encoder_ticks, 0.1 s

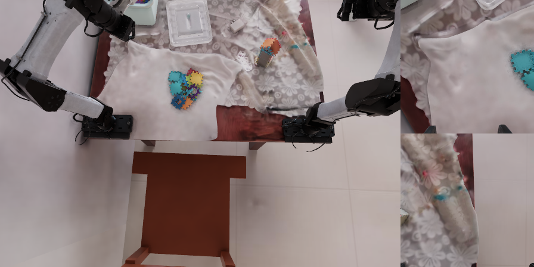R joints -12 78 98 -83 -5 -12, 280 -447 302, 46 -1 -89, 1 -100 2, 95. L joints -31 77 89 -83 -4 -2, 238 273 259, 32 -11 -94, -46 -89 -5, 48. Camera -272 11 917, 26 2 -97, 3 -100 -1
1910,2933,3165,1101,1993,1911,95,1697,2925,3061,1106,2002,2022,48

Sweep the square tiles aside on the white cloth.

1910,2933,3165,1101,1993,1911,95,1606,2946,3002,1151,2059,2183,48
